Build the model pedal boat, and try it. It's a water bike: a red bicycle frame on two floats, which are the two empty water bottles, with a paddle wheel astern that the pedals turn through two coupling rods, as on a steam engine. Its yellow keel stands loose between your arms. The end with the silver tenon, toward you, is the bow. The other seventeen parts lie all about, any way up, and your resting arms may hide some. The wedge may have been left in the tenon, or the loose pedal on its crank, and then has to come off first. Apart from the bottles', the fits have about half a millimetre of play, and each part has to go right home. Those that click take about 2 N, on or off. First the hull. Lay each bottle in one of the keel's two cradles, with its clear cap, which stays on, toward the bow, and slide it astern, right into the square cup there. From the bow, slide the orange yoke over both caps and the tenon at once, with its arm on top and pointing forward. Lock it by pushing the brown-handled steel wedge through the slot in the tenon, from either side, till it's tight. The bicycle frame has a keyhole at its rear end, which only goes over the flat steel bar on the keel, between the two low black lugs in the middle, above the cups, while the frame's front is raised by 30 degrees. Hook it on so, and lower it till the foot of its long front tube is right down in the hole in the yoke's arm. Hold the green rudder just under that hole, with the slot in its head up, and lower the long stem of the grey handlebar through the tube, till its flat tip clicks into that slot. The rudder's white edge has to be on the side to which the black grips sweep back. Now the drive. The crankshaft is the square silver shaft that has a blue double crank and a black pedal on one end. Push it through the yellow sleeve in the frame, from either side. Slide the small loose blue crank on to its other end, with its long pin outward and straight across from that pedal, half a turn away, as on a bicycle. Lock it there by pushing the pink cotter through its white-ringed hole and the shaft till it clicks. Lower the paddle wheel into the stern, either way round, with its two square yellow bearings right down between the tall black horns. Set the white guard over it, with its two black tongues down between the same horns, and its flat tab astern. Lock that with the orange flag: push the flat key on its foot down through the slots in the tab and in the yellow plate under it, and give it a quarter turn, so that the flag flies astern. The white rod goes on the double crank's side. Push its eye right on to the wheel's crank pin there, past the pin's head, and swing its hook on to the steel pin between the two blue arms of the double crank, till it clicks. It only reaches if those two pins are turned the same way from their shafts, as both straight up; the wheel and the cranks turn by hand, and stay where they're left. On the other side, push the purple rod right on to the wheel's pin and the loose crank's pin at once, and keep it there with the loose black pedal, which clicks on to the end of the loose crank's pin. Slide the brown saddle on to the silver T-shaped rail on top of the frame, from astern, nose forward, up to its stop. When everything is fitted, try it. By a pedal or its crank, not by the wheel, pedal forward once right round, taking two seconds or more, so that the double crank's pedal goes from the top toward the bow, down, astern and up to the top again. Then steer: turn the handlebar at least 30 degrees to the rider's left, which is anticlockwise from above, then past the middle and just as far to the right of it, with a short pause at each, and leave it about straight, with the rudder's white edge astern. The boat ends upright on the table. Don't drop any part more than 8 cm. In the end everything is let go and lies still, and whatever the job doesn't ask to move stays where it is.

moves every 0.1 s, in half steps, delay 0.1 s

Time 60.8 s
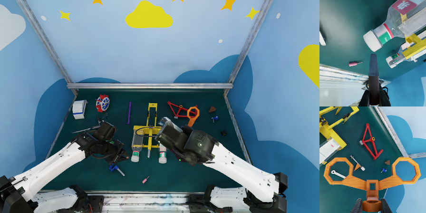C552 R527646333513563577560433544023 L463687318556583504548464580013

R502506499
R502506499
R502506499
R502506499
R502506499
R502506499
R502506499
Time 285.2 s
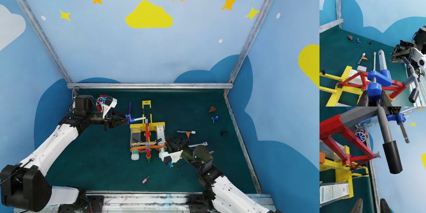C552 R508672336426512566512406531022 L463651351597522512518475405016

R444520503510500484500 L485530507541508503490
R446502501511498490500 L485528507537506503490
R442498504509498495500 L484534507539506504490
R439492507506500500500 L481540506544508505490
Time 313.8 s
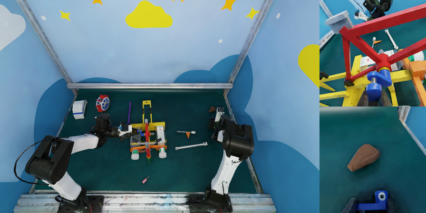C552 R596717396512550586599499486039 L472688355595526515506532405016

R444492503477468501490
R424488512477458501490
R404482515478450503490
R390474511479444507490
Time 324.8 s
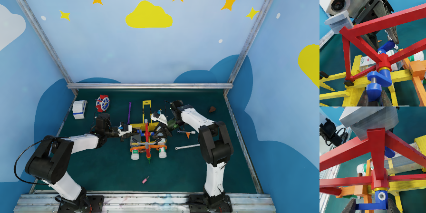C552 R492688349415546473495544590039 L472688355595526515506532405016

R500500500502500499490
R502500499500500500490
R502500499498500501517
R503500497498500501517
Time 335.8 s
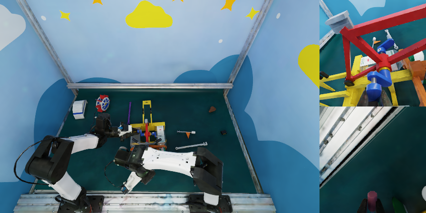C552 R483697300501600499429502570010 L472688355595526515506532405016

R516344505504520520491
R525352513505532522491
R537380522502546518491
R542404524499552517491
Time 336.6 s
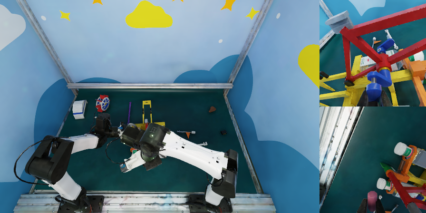C552 R489668307488599505458490590010 L472688355595526515506532405016

R536442526500558519491
R535446524500558519491
R535450522500558519491
R535452522500558519491
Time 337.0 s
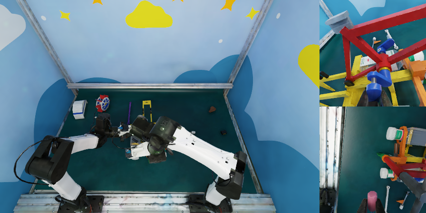C552 R495663312485599508485490598010 L472688355595526515506532405016

R535456522500558519491
R534458520498558520491
R536462520498558520491
R535466518497558518491
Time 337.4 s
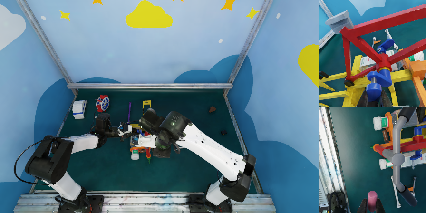C552 R501660316483598511514491599010 L472688355595526515506532405016

R534470514497558518491
R535474512497558518491
R535478512497558518491
R536480514497558518491
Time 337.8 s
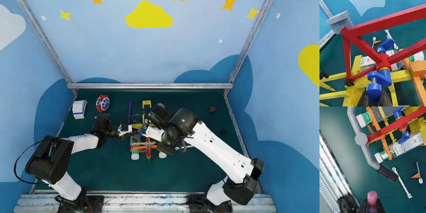C552 R507657320482597514541494591010 L472688355595526515506532405016

R534480514497558518491
R530482515497558518491
R528484516498558520491
R528488516500558519491
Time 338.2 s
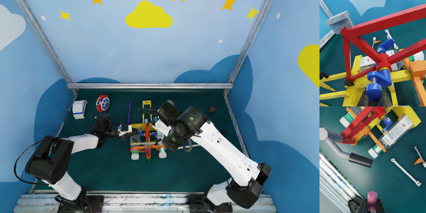C552 R513657322483597517565498576010 L472688355595526515506532405016

R528492516500558519491
R526492517500558519491
R523498520500558519491
R519504521500556519491
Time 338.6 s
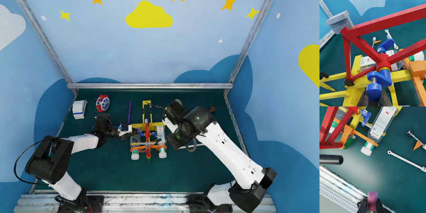C552 R520658324485597519584503554010 L472688355595526515506532405016

R517520526499554517491
R512530530499552517491
R504546530500542513491
R496558527499530509491
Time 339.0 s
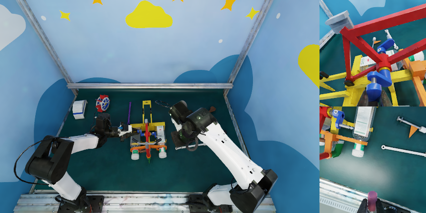C552 R525665327488598517595506530010 L472688355595526515506532405016

R492562526498522507491
R488566523499514504491
R487572519499508503491
R486578515496504501491
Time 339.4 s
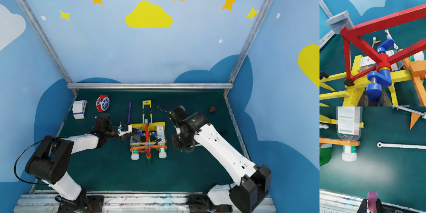C552 R526678328492599512598505520010 L472688355595526515506532405016

R486554515
R485554513501504504491
R489558510501504504491
R492574502496504501491
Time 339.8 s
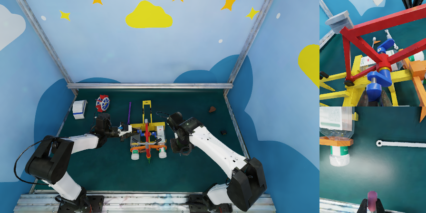C552 R527690327496600507598503519010 L472688355595526515506532405016

R491558505
R492554507501502502491
R490550508504502505491
R493554504501502504491
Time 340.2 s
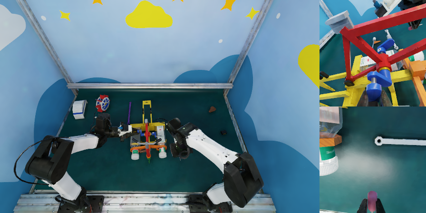C552 R528701326498600503598501519010 L472688355595526515506532405016

R493548504
R490536508503502503491
R490526508504502505491
R492522507501502504491
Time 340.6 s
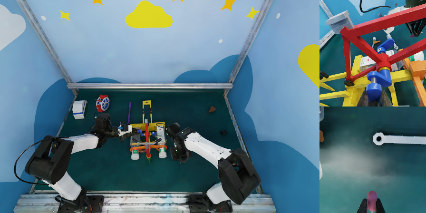C552 R529709324500600501598500519010 L472688355595526515506532405016

R493518504
R494516502
R494516502501502504491
R494514502
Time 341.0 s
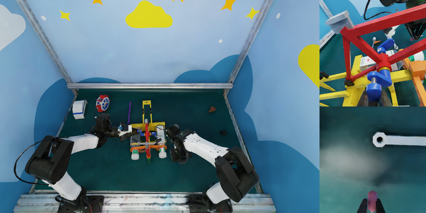C552 R529713324500600500598500519010 L472688355595526515506532405016

R494514502501502502491
R494508502
R493504504
R493500504
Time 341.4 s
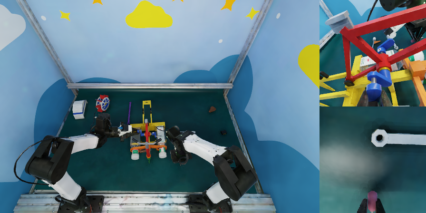C552 R529715323501600500598499519010 L472688355595526515506532405016

R493500504
R492498502
R492498502
R494498502
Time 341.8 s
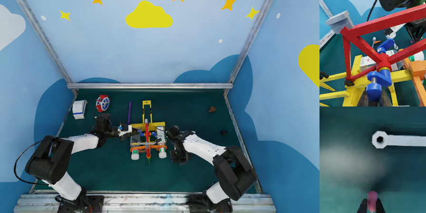C552 R529715324500600500598500519010 L472688355595526515506532405016

R496498501
R496498501
hold
hold
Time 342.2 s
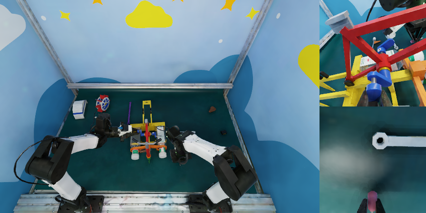C552 R529715324500600500598500518010 L472688355595526515506532405016

hold
R501504502
R500512500498500501491
R500516500
R501520497
R503516497
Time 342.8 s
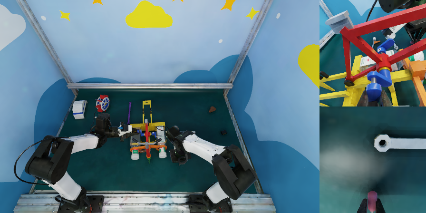C552 R528716324499600500598501518010 L472688355595526515506532405016

R501510497
R502506499
R502504499
R503504497
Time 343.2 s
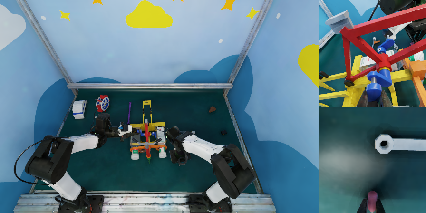C552 R528717324499600500598501518010 L472688355595526515506532405016

R503504497
R503504497
R503502497
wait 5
R500500500
hold
R499500498500500500517
R501500497500500500517
R504494492497500499514
R504486494497500497500
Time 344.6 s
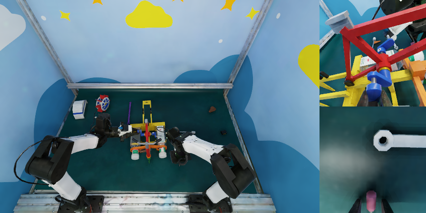C552 R529718323500600499598501518026 L472688355595526515506532405016

R503476495
R503468495
R499456498500500500500
R495446504501498502500
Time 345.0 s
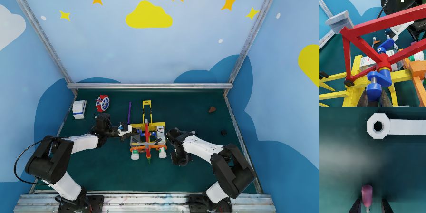C552 R530718321502600495598499518026 L472688355595526515506532405016

R492436509499496503500
R492434509494496502500
R492442513485496499500
R494452513476498497500
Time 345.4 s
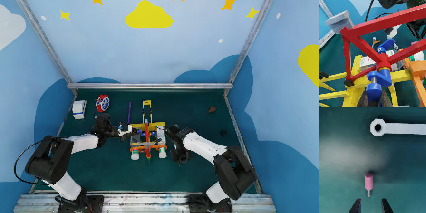C552 R530711322502600493598499519026 L472688355595526515506532405016

R491468518473500496500
R493478517476500497500
R492480515481500500500
R493480511485500501500
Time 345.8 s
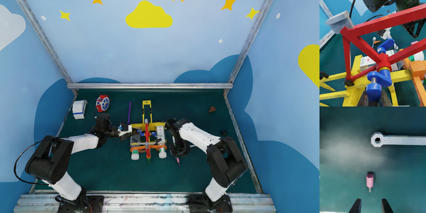C552 R529708326504598482598499518026 L472688355595526515506532405016

R494486506490500501500
R494494502492500501500
R496500501494500500500
R495502504
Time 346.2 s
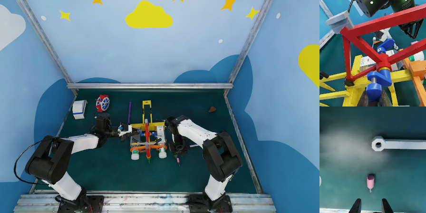C552 R528709327505597477598499518026 L472688355595526515506532405016

R494502506496500501500
R494498506
R494496508
R492492509
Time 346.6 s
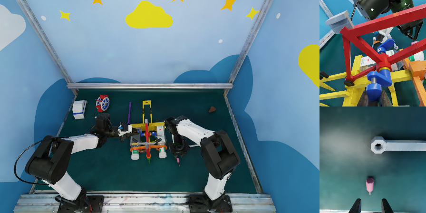C552 R529710326506596474598499518026 L472688355595526515506532405016

R492490509
R492490509
R492490509
R494490508
R497492503
R499496498
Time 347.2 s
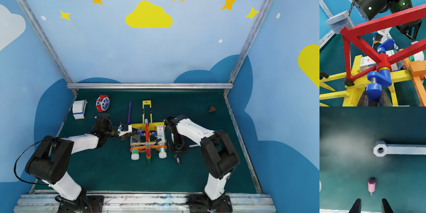C552 R528710328504597476598500518026 L472688355595526515506532405016

R501498497
hold
hold
hold
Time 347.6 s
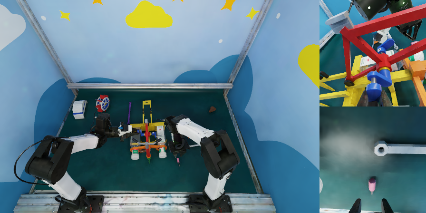C552 R528709328504597475598500518026 L472688355595526515506532405016

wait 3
R497514499503502501500
R494526496504504501500
R492530496505504503500
R497534490
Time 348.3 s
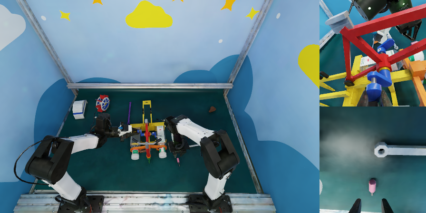C552 R528710328504597476598500517026 L472688355595526515506532405016

R498530492
R499530490502502499500
R498526492
R499524490500500500500
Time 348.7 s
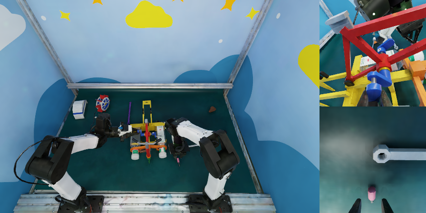C552 R528714327503597476599501516026 L472688355595526515506532405016

R500526487
R501526485497498499500
R500522487
R499516490
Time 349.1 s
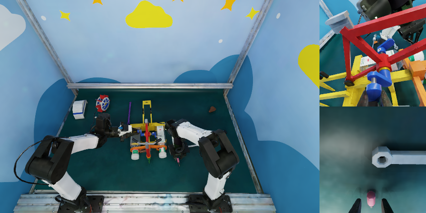C552 R528716326504597475599501516026 L472688355595526515506532405016

R499512490
R499510490
R499510490
R499510490
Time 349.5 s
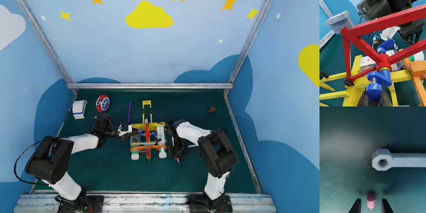C552 R528716326504597475599500516026 L472688355595526515506532405016

R499508492
R499504496
hold
hold
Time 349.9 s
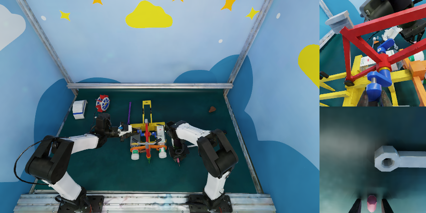C552 R528718325504597475598500517026 L472688355595526515506532405016

hold
hold
R500500500500500500474
R500500500502500499474
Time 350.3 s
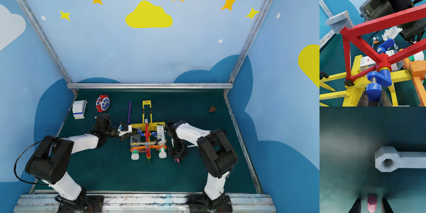C552 R528718325504597475598500517018 L472688355595526515506532405016

R498500501500500500490
R498500501500500500491
R498500501500500500491
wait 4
R499474492498498501491
R499450484494498502491
R478438484497490511491
R458430493505482522491
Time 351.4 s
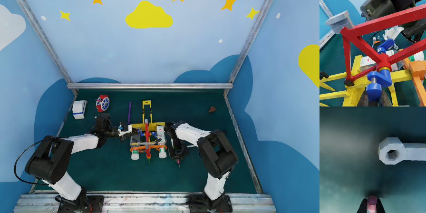C552 R528716323504596473598501518010 L472688355595526515506532405016

R465416507514482531491
R484402516520484536491
R509386527529490537491
R523376532538496538491
